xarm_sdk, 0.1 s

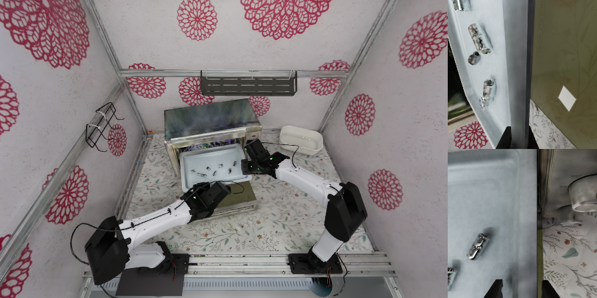R 368 -46 162, 52 25 -81, 22 -96 -16, 36. L 270 157 152, 78 19 -60, -59 -11 -80, 11. Camera -125 51 886, 64 1 -77, 0 -100 -1
right.set_servo_cartesian([368.4, -46.4, 162.2, -168.8, -34.0, 6.4])
right.set_gripper_position(335)
left.set_servo_cartesian([269.5, 157.2, 152.0, -126.6, 1.2, -77.4])
left.set_gripper_position(98)

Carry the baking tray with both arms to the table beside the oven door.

right.set_servo_cartesian([368.5, -46.7, 162.4, -168.8, -34.0, 6.5])
right.set_gripper_position(277)
left.set_servo_cartesian([269.4, 157.1, 151.8, -126.7, 1.1, -77.3])
left.set_gripper_position(0)
